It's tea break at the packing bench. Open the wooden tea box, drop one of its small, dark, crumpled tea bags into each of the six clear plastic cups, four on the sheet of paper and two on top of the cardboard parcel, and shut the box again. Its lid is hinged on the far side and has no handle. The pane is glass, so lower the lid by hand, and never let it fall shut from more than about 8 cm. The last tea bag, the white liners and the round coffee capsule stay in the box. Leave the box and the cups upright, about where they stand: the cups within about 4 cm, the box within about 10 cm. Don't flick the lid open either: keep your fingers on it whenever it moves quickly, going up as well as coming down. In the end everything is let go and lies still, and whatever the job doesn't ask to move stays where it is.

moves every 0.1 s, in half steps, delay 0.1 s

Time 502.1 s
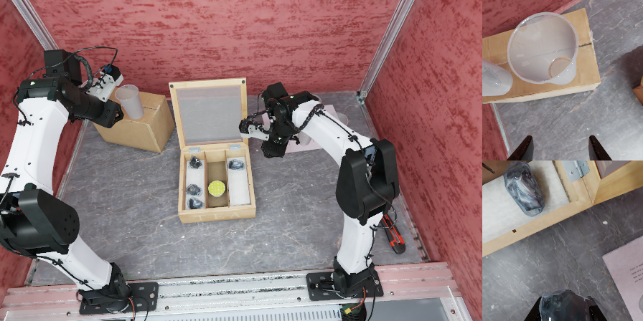C557 R521679380479596517535491593032 L411646384509583555588519457045

R547460569518528523490 L573544423477548512500
R545458573518528523490 L571544423477548512500
R543456577520528523490 L571546425477548512500
R543454581520530523490 L567548426477546514500
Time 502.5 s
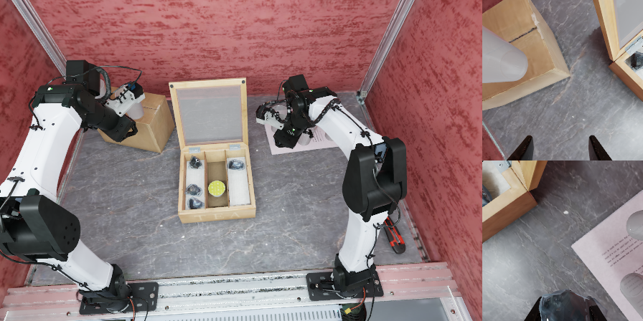C557 R530677388475594524549490587032 L420652377514588545577519440045

R542460583520530523490 L565550428477546514500
R544466583518530523490 L561550428479544515500
R544474585516530523490 L559552430477544514500
R544474585518530523490 L557554432477542514500
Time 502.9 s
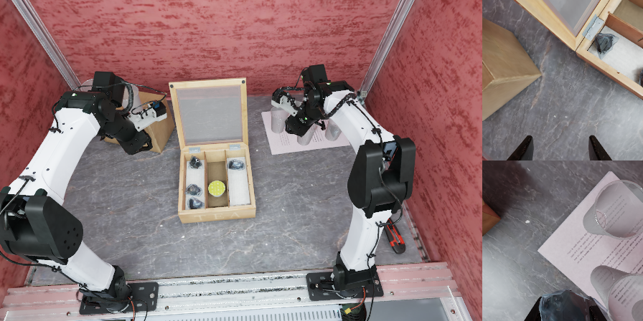C557 R539673399473589535563489577032 L431660370516593533561517423045

R546472587518530523490 L554554436477542516500
R546468587520530523490 L554562436475542516500
R548466589521530521490 L552568435473542516500
R548466589521530521490 L550576437471542518500
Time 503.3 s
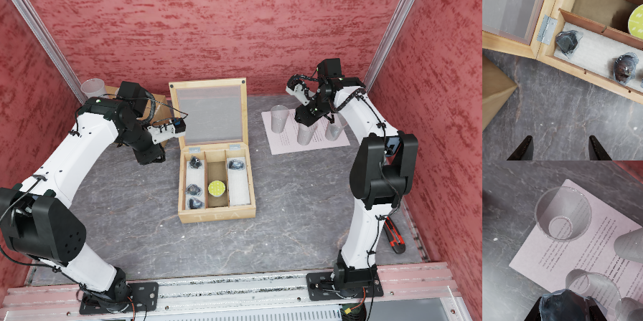C557 R548671411472584546577492563032 L442667363515596523541515410045

R550464590521530521490 L548580437469542518505
R550464588521530521490 L546576437469542518505
R534470564517522517490 L528556446475530514500
R530470560517520515490 L522548447477526514500
